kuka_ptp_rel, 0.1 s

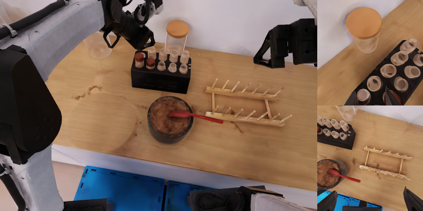R joints -12 78 99 -85 -7 -12, 274 -268 311, 47 2 -88, 3 -100 -1, 92. L joints -19 123 110 -41 22 28, 501 -12 163, 40 -52 -75, -81 -59 -2, 37. Camera 52 0 556, 46 -7 -89, -7 -100 4

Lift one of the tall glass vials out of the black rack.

L: PTP_REL {A1 -0.04, A2 -0.09, A3 -0.14, A4 0.22, A5 -0.03, A6 0.01}
L: GRIP(35.9)
